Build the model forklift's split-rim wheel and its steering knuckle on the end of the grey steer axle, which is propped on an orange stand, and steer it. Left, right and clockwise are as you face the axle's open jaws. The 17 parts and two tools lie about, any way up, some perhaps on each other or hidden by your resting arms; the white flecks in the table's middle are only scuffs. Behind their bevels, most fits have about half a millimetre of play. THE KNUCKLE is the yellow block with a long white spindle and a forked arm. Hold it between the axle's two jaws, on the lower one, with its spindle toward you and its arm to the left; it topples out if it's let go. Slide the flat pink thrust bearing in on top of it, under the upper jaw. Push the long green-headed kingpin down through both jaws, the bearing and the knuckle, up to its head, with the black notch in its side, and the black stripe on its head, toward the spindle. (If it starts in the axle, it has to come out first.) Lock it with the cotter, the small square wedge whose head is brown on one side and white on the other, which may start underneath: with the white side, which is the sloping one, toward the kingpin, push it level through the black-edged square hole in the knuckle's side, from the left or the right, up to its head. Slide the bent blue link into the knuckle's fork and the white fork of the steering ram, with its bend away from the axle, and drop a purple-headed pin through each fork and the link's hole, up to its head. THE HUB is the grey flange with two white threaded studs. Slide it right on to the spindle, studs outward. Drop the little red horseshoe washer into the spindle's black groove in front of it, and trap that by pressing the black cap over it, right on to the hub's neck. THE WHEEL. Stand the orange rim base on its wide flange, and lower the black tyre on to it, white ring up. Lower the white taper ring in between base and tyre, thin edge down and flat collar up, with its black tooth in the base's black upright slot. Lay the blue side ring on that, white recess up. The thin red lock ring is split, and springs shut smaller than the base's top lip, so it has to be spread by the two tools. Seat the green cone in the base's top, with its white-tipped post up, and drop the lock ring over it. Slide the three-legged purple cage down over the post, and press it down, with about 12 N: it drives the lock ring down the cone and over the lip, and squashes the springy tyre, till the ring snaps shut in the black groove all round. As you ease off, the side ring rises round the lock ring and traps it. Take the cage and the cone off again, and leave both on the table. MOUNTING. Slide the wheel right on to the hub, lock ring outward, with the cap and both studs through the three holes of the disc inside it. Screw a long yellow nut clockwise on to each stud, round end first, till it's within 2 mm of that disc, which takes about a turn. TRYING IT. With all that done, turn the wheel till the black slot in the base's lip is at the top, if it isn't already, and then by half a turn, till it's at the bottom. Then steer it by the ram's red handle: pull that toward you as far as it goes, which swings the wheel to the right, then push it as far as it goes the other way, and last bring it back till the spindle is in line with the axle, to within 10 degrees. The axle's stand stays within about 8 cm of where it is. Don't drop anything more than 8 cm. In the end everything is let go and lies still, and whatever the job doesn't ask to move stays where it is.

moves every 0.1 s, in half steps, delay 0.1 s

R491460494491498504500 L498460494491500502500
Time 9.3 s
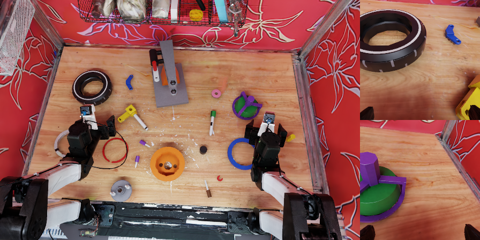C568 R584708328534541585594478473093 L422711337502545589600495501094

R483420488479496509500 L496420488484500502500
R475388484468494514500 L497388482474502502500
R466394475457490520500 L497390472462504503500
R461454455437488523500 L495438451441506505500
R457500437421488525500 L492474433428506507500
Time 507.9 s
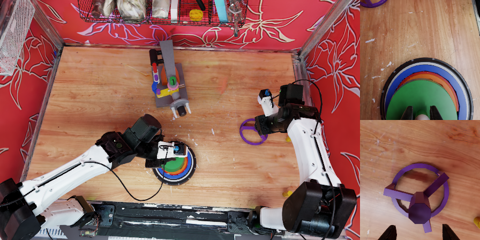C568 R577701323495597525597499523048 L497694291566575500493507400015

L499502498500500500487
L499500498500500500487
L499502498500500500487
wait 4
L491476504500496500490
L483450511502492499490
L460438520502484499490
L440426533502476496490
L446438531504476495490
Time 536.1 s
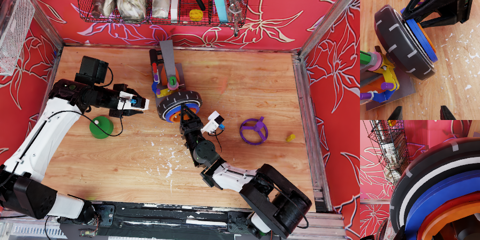C568 R503679333467495594495600503024 L471672328571569515485535408037

R492500513
R492500516
R495500514
R498500507
hold
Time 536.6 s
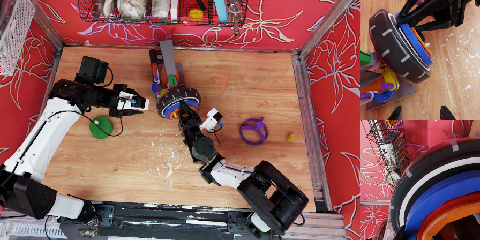C568 R502679335467496594495600503024 L471672328571569515485535408037

hold
hold
R498502501500500500514
R498502501500500500511
R498502501500500500510
R500514500
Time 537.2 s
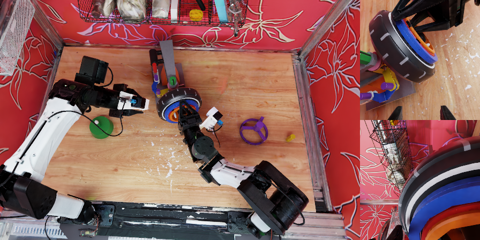C568 R501677335467494594494600505035 L471672328571569515485535408037

R502514499
R502512499
R502512499
R502512499
R502512499
R502512499
R502512499
R502510499
R502510499
R502510499
R502510499
R502510499
R502510499
R502510499
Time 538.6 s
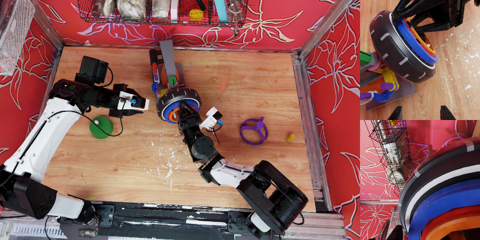C568 R501677335467494594494600505035 L471672328571569515485535408037

R500510500
R500506500
R500506500
R500506500
R500504500
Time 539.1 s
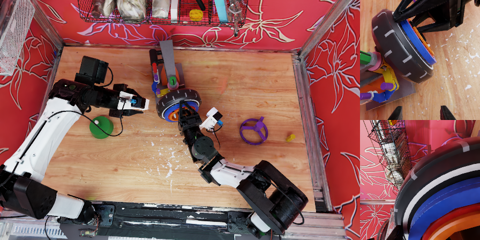C568 R501678335467494594494600504035 L471672328571569515485535408037

R500504500
hold
hold
R503500488
R505500476
R507498470
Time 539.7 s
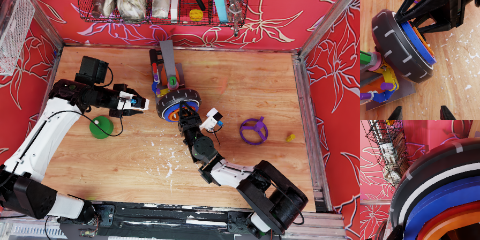C568 R502680335467496594496600503035 L471672328571569515485535408037

R505486476
R504482479
R505480481
R507480477
R507478477505500504500
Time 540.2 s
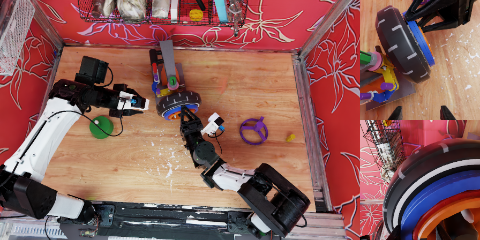C568 R503682331467498594497600501035 L471672328571569515485535408037

R507478477505500504500
R505476481505500504500
R504476485505500504500
R503474490506500505500
R502472493506500505500
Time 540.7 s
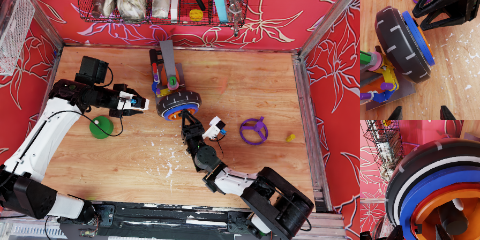C568 R504682328467498594497600501035 L471672328571569515485535408037

R501472494506500505500
R501470494506500505500
R501470494506500505500
R502474496506500505500
R500484497
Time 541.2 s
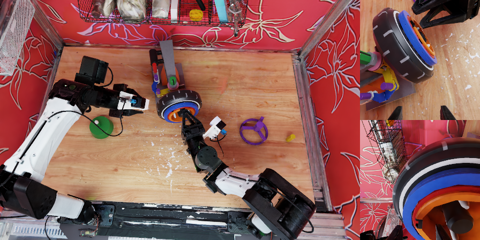C568 R504680328467497594496600502035 L471672328571569515485535408037

R500494500
hold
hold
hold
hold
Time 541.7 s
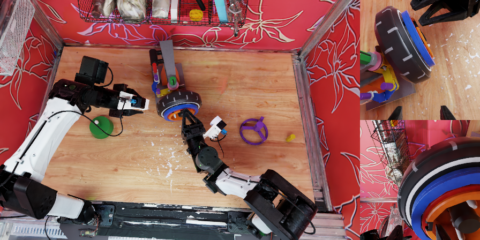C568 R504679328467495594495600503035 L471672328571569515485535408037

hold
hold
hold
hold
R500512493496500505540
R502522486494500512540
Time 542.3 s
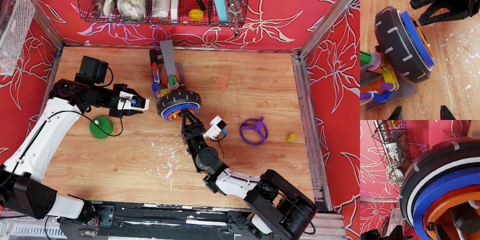C568 R504678328467495594495600504044 L471672328571569515485535408037

R501536484489500521530
R502546489485500526509
R501550494483502531500
R500546497483502531500
R500538497486502528500
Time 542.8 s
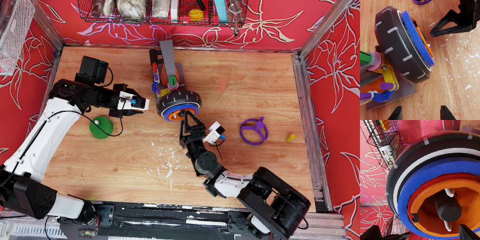C568 R504684325467496594484599498082 L471672328571569515485535408037

R502526499490502523500
R502526499492502519500
R502526499491502517500
R500532497491500517500
R500532497489500516500
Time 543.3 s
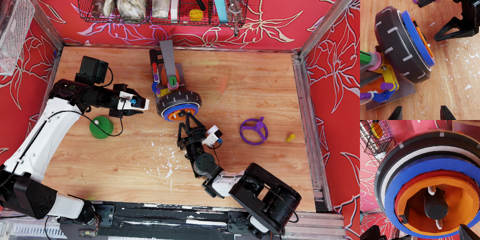C568 R504687325468496595472596494082 L471672328571569515485535408037

R499532498489500516500
R499526498491500512500
R500520500493500508500
R502518499495502506500
R502516499
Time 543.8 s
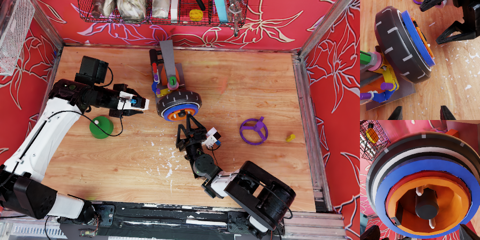C568 R504689324468497595466594492082 L471672328571569515485535408037

R502518499
R500518500
R500516500
R500510500
R500504500
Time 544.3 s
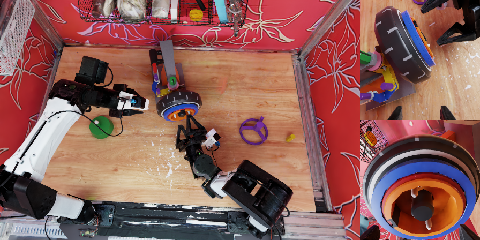C568 R504691324469498595464593490083 L471672328571569515485535408037

hold
hold
R500506507
R499510516
R496510521
R493500523
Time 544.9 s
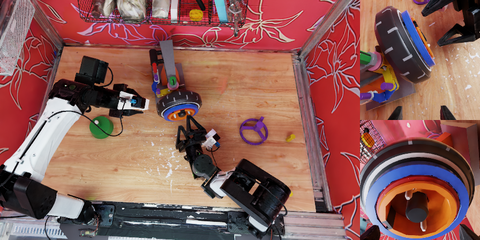C568 R504694325470500595465593489083 L471672328571569515485535408037

R491486522
R491482522505498504500
R491484522
R490488520
R490490520
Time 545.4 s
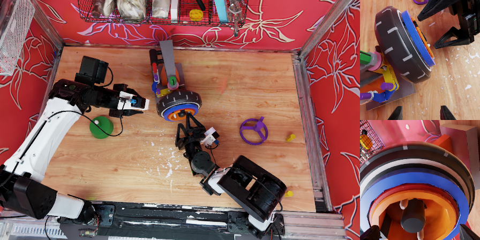C568 R503694327470500595465593489083 L471672328571569515485535408037

R490492523
R491492522
R492492516
R493494510
R493492510
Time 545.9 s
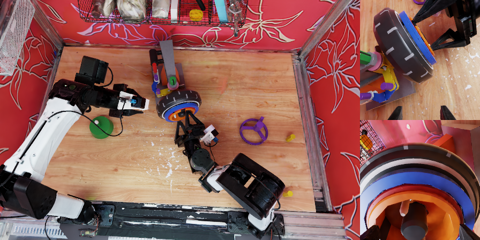C568 R503694329470499596464593490083 L471672328571569515485535408037

R493492510
R493492510
R492494509
R495496506
hold
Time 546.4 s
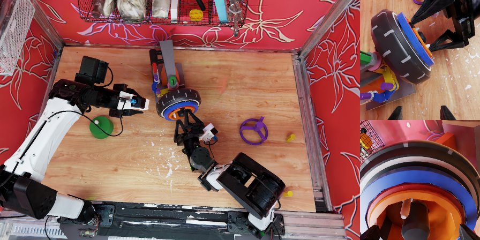C568 R502693331470498595464593490083 L471672328571569515485535408037

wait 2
R504500485
R504500469
R511502454
R517498447
R545482451500494493500
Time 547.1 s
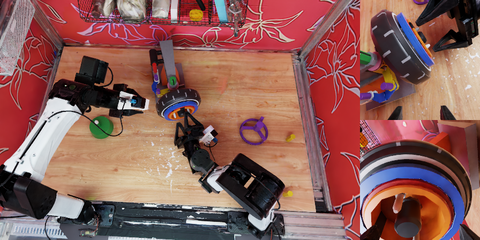C568 R502696327468501595467593487083 L471672328571569515485535408037

R573466460498490487500
R569464468498490487500
R567478476493484478500
R562508476483474465500
R571522474477468457500
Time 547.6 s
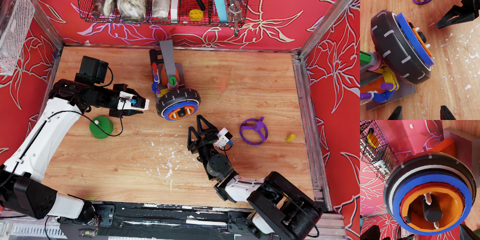C568 R514689322463504593473595485083 L471672328571569515485535408037

R572522473475466454500
R560538470470460450500
R556554468464458449500
R553550470464456449460
R551542468467454453460
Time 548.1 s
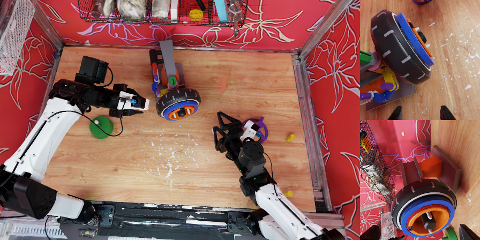C568 R534686322456523586498596473074 L471672328571569515485535408037

R552534466468452454476
R552530466470452457500
R552528463471452459500
R552534463471454459500
R555534460471454459500
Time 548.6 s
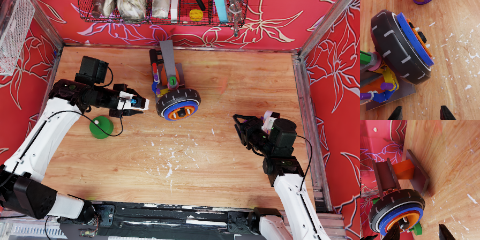C568 R550688323450550571529587460042 L471672328571569515485535408037

R557530462473454461500
R559526462474456459500
R559526462475456461500
R561528458473458461500
R567528462473460461500
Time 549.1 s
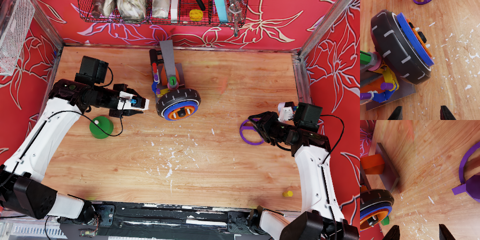C568 R566691322451571551557570457042 L471672328571569515485535408037

R569530462473460458500
R572530463472460456500
R574532462472462456500
R578532464470462457500
R579534462470464457500
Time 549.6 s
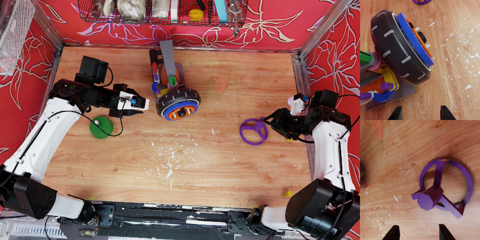C568 R581694322462587533580549464042 L471672328571569515485535408037

R582536463467464457500
R582538463469464456500
R579536465469466459500
R559528468476474468500
R550524470477478473500
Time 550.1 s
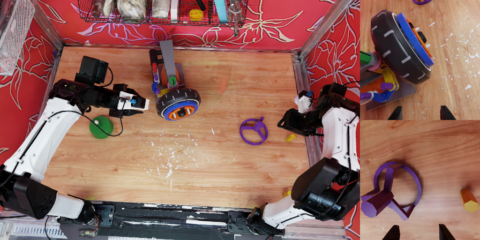C568 R598700320480597515594523476042 L471672328571569515485535408037

R544522472479480476500
R542520476480482477500
R536518478484486482500
R530516480485488484500
R527512482488490487500
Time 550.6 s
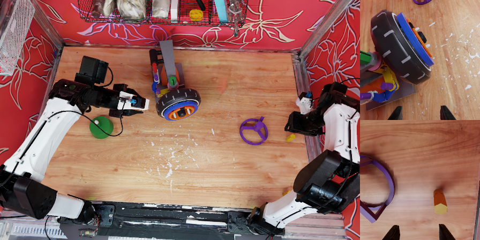C568 R605704318491599506598509485042 L471672328571569515485535408037

R524512485488492487500
R522512486489492488500
R520512487489494488500
R522512489492494489500
R520510490492494489500
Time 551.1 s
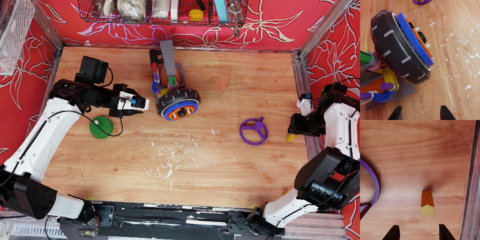C568 R609706318497600502599503490042 L471672328571569515485535408037

R514506489491496492500
R507504490491498494500
R504504489492498496500
R500502487493500498500
R499502486493500498500
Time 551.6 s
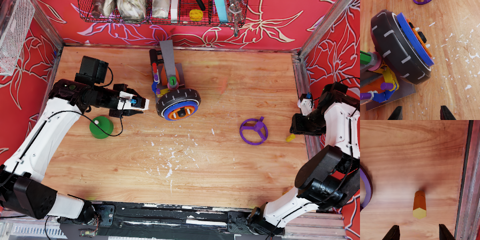C568 R611707318500600501600500492042 L471672328571569515485535408037

R498502487494500499500
R496502488
R496502491
R494502492
R495502494
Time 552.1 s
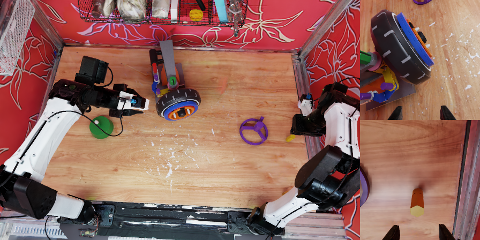C568 R612707317501600500600499492042 L471672328571569515485535408037

R496502495
R498502497
hold
hold
hold
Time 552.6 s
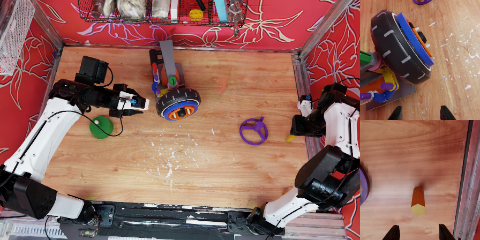C568 R611707316501600498600499492042 L471672328571569515485535408037

R497516500
R496528501
R498532504500500500500
R503528510
R506524515
R505528514
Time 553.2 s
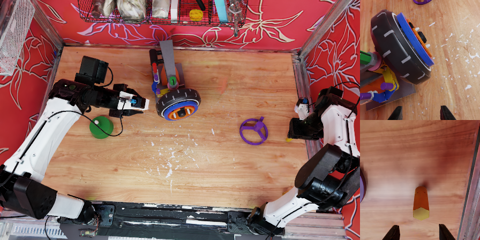C568 R610711314499600497600500492042 L471672328571569515485535408037

R504526512
R505526514
R504526512
R504526512
R504520512
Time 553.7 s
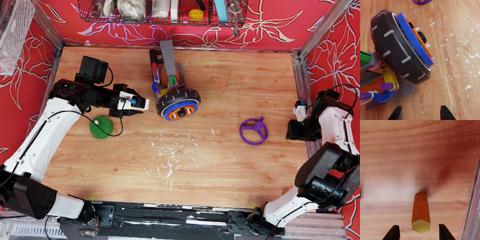C568 R610715315500600497600500492042 L471672328571569515485535408037

R504514512
R504510512
R503508510
R502508509
R500508507
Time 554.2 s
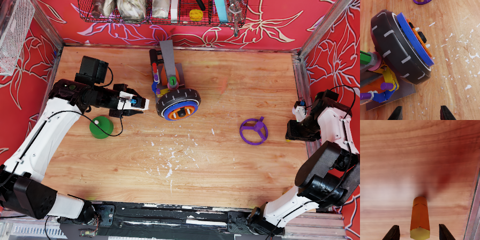C568 R611716315500600498600500492042 L471672328571569515485535408037

R501504504
R500502503
hold
hold
R498500501500500500460
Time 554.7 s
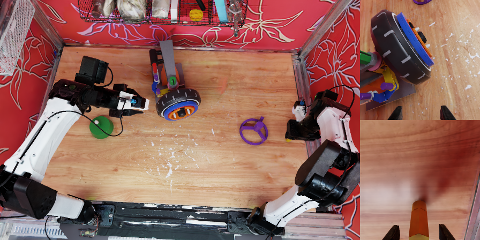C568 R611717316500600498600499492042 L471672328571569515485535408037

R500500500500500500460
R500500500500500500481
R500500500500500500485
R500500500500500500485
R500500500500500500485
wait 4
R494472499500496497490
R487444500504494495490
R473420501512486489490
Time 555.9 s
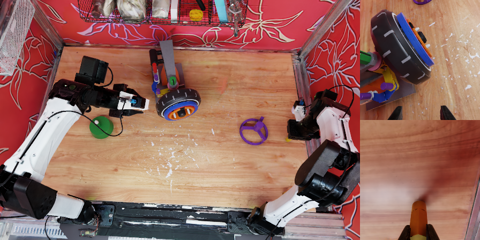C568 R610717316500600497600500492017 L471672328571569515485535408037

R462394503521478481490
R451384505529472473490
R442392499531468471490
R440414498530466470490
R447428503531466469490
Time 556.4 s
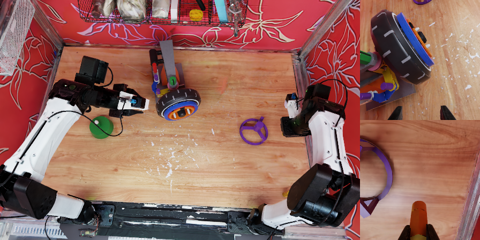C568 R600702317510599510599489507017 L471672328571569515485535408037

R450436507533466467490
R451436512536466465490
R452440516538466464490
R451444517539466465490
R452448519539468465490
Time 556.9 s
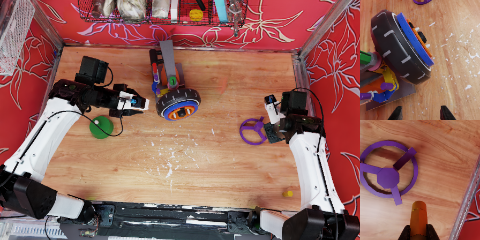C568 R585694315522593529591470527017 L471672328571569515485535408037

R453450521542468466490
R453454523543468467490
R453456523545470466490
R451456527546470468490
R449458529546470468490
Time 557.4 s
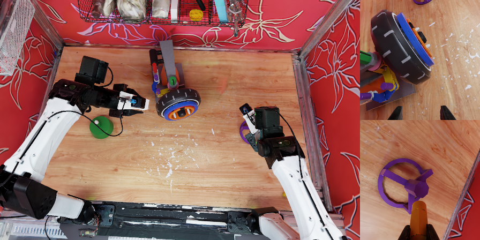C568 R572692315527582551575449542017 L471672328571569515485535408037

R449458529547470469490
R448458527550472470490
R446458528551472471490
R445456530552472473490
R445454530552472476490
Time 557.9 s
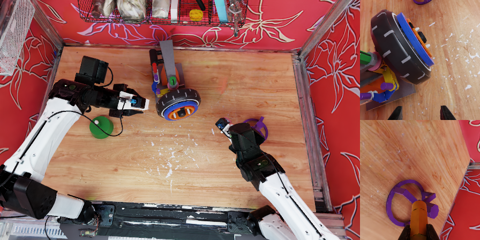C568 R559694316526566571552429548017 L471672328571569515485535408037

R442452529552472476490
R438450527553470477490
R435450527554470479490
R435452527553470480490
R432452526553470480490
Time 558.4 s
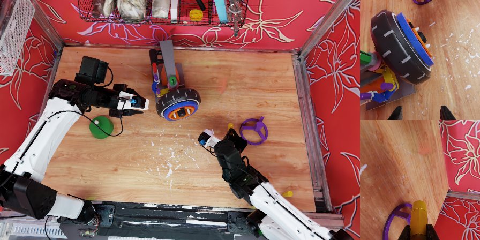C568 R546697317515547587526413543017 L471672328571569515485535408037

R429448526553470480490
R428444524554470482490
R427438523554470484490
R427434520555468486490
R425428517554466489490
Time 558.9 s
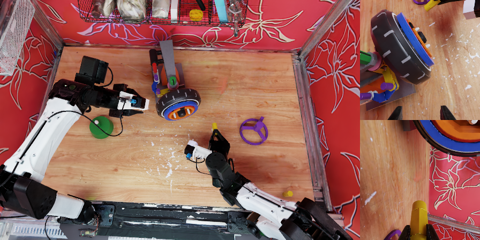C568 R532701318501530595498405530017 L471672328571569515485535408037

R427426513554466492490
R443424511546474498490
R449422509541478501490
R455424507538480504490
R458436504534480502490
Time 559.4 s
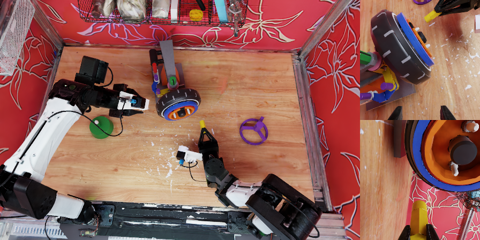C568 R522699319486515598483402512017 L471672328571569515485535408037

R462444503528482501490
R467444503527486502490
R470444503525486503490
R468448504525488503490
R469448506525488503490
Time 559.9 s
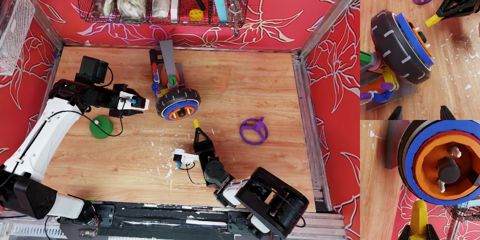C568 R517698319477508597477403503017 L471672328571569515485535408037

R469446506524488505490
R476446505520490507490
R484448505520494510490
R488452504517496509490
R489454506516498511490
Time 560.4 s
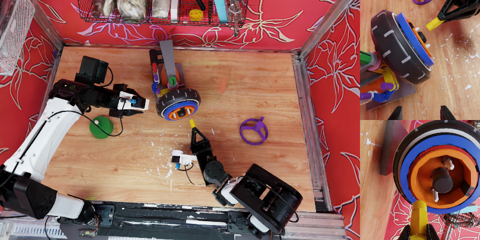C568 R514697319472505596474404497017 L471672328571569515485535408037

R491454504514498512490
R492456506514498512490
R494460505513498510490
R497470502509500508490
R498482501505500504490
